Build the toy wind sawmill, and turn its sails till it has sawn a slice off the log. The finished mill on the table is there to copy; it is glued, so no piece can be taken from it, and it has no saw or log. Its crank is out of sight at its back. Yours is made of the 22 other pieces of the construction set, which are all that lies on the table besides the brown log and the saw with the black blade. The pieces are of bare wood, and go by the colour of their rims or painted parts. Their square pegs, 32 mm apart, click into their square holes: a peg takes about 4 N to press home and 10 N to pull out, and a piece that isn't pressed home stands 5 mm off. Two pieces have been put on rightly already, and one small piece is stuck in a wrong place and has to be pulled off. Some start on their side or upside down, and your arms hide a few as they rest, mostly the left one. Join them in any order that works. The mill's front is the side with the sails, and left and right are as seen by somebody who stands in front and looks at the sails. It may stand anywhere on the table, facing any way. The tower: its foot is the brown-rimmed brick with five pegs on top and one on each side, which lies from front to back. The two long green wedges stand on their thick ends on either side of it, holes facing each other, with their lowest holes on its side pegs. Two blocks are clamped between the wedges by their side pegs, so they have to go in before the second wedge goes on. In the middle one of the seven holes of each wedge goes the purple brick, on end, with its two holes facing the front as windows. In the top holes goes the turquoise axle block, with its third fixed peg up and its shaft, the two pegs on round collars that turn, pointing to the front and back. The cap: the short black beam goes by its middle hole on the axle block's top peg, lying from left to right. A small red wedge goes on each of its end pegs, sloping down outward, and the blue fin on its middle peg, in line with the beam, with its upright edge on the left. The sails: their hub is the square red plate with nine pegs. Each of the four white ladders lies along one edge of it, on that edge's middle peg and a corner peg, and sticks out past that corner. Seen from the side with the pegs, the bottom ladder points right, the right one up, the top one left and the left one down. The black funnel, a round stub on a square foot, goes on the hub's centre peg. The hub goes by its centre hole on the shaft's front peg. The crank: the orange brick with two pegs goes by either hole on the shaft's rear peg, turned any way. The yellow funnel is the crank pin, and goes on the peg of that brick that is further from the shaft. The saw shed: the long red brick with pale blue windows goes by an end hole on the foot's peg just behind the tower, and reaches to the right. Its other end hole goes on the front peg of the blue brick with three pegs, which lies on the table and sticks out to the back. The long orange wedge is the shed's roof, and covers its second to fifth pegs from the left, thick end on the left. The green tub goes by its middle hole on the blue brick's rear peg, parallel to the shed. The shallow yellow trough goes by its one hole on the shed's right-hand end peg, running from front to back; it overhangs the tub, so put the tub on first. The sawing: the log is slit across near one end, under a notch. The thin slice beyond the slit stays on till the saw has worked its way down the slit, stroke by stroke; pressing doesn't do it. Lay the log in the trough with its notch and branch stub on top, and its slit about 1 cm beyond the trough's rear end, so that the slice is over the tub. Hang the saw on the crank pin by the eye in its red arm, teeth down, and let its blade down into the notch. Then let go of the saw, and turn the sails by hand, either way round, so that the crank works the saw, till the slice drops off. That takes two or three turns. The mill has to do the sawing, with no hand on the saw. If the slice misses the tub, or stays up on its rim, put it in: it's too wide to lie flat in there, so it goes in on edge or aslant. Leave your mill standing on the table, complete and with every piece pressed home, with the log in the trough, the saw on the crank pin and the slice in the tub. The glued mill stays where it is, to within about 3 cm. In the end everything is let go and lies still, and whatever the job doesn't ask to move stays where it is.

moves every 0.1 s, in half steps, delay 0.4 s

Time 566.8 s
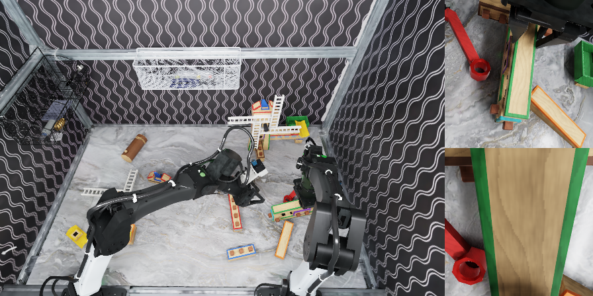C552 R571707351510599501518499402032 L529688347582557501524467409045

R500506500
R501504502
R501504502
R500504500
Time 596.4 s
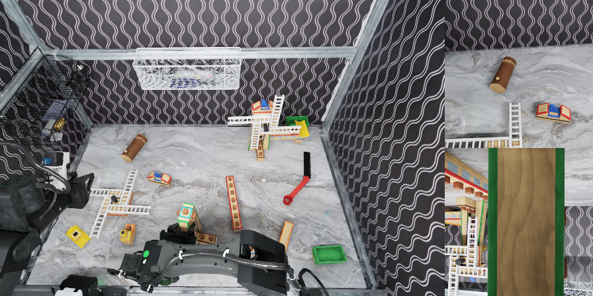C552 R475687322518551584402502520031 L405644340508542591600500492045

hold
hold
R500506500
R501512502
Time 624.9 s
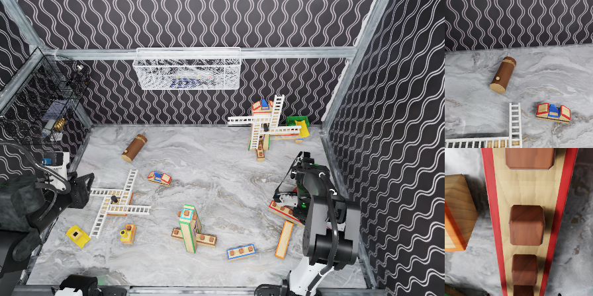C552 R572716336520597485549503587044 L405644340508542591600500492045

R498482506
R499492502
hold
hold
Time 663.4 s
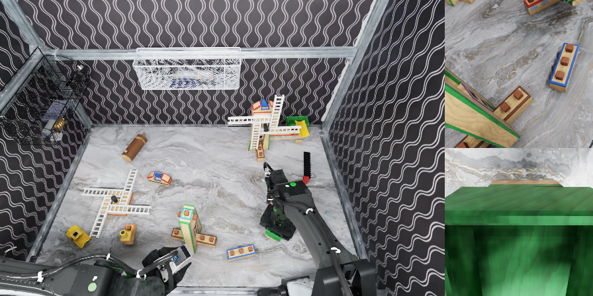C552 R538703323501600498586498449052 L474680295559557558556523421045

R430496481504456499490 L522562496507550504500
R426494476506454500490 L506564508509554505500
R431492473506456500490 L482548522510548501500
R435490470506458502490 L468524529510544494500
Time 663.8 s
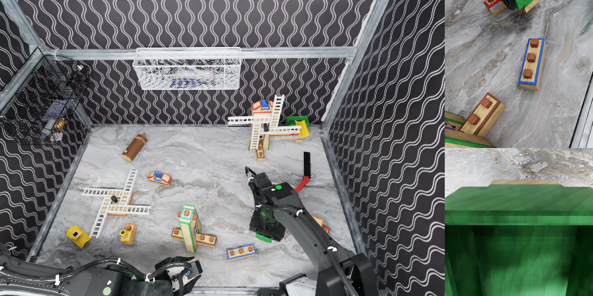C552 R529703321501600498594499466052 L480688291566559547540526412045

R455488484506472502490 L477498515509534490500
R457484482508472502490 L481494509507528489500
R456482478508472502490 L483500502506522493500
R458480480508472502490 L481508503503516497500
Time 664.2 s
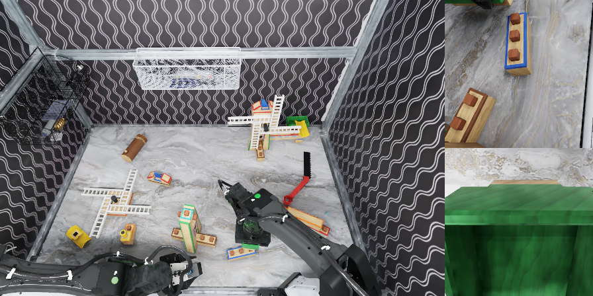C552 R517704314501600498600499492052 L477701295570562535521529407045

R461482483506476502490 L488506499502512499500
R468484487506480502490 L498502493502510499500
R471486486506482502490 L500502492501508498500
R478486490506486502490 L499502496
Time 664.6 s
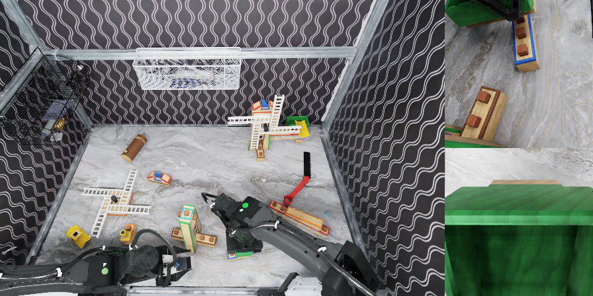C552 R511704308502600498600499510052 L472701300575558530514530406045

R485492500506494502490 L499502496
R490498508506498502490
R491504510506500502490
R492510508506500502490
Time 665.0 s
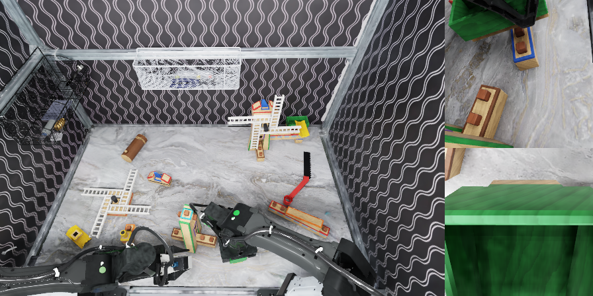C552 R507704304502600499598499521052 L472701300576558528512531406045

R496514507
R499516504
R498510506
R497504505
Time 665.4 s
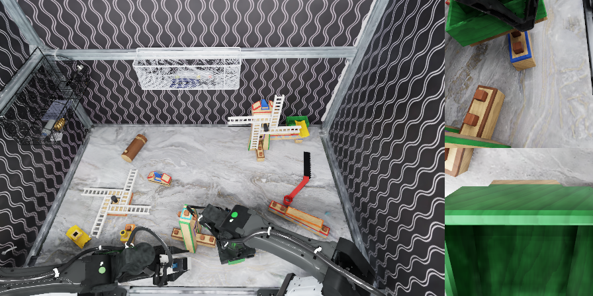C552 R505704304501600499597499523052 L471701299577558527510531405045

R497500505
R499498504
hold
hold
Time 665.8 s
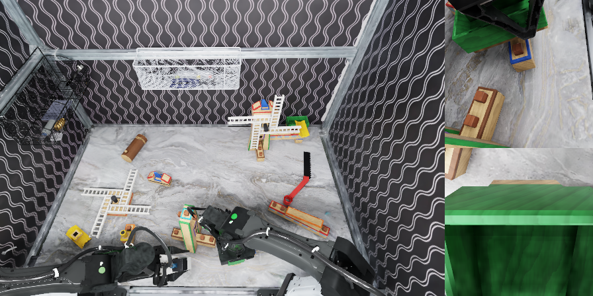C552 R505706304501600499597500523052 L471701299578557527510531405045

hold
hold
hold
hold
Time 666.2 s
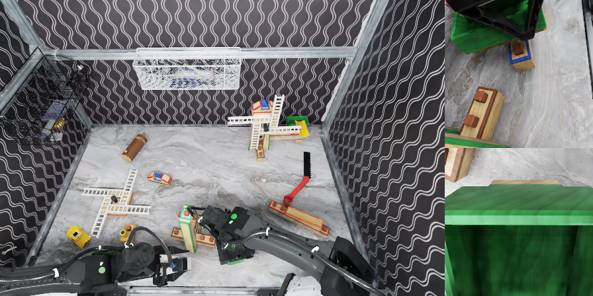C552 R505706304500600500597500523052 L471701299578557527510531405045

hold
hold
R498506499
R498512499501500502490
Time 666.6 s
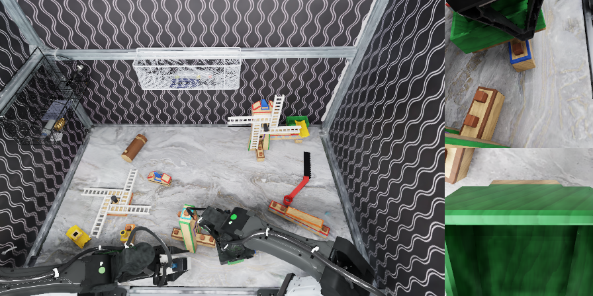C552 R505706304501600501597499523052 L471701299578557527510531405045

R498514499
R501516498
R501514498
R501512498
R501510498
R500510500
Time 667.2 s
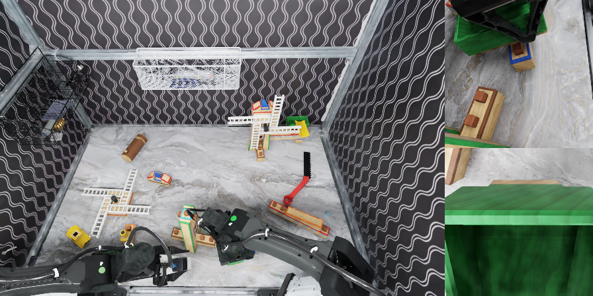C552 R505708304501600501597499523052 L471701299578557527510531405045

R500510500
R500510500
R500506500
hold
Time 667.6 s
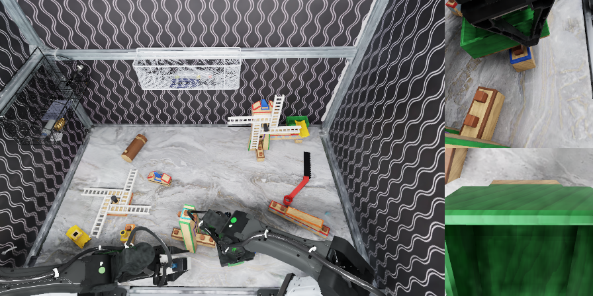C552 R505710304501600501597499523052 L471701299578557527510531405045

hold
hold
hold
hold
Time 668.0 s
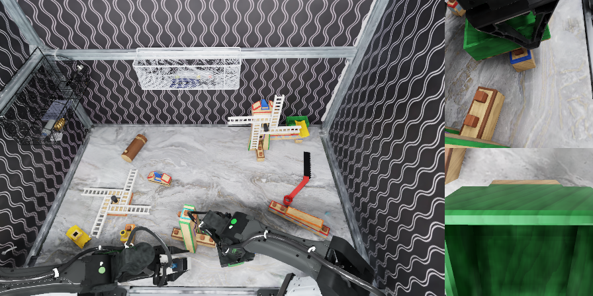C552 R505711303501600502597499523052 L471701299578557527510531405045

R500502500
R499502502
R499504502
hold
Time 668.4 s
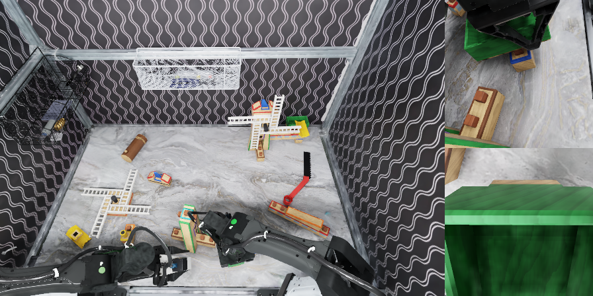C552 R505711303500600502597499523052 L471701299578557527510531405045

R500504500
R500504500
R500506500
R499506502
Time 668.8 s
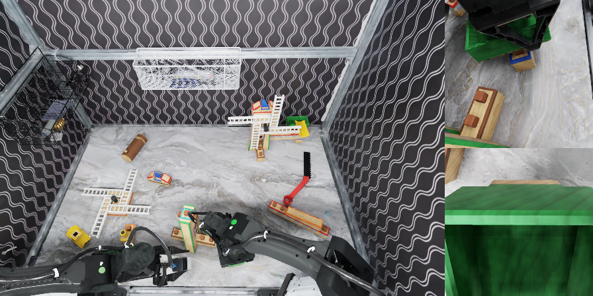C552 R505712303500600502597499523052 L471701299578557527510531405045

R499504502
R499504502
R500506500
R502506501
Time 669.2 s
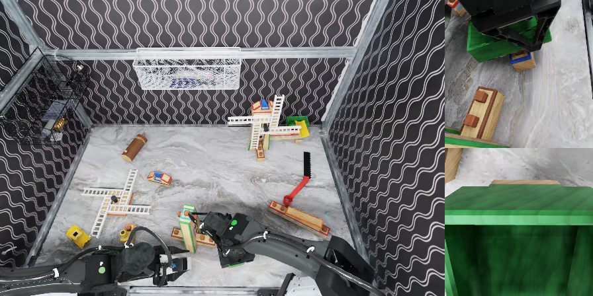C552 R506713303500600502597499523052 L471701299578557527510531405045

R502506501
R499506502
R499506502
R499508502
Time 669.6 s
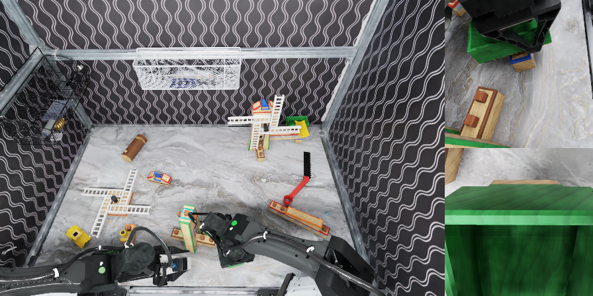C552 R505713303500600502597500523052 L471701299578557527510531405045

R500510500
R502510501
R502510501
R502510501
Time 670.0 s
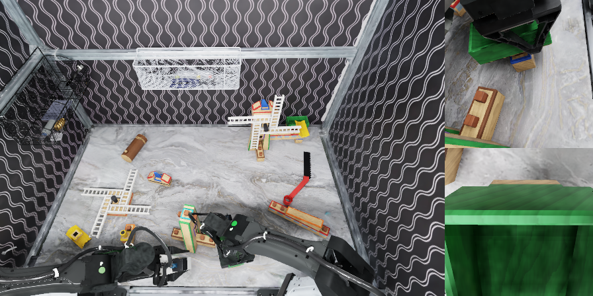C552 R505714303500600502597500523052 L471701299578557527510531405045

R502510501
R502510501
R502508501
R502508501
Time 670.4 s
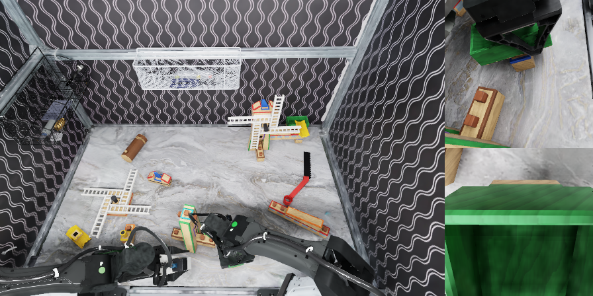C552 R505714303499600503597500523052 L471701299578557527510531405045

R502506501
R502506501
R502504501
R502504501
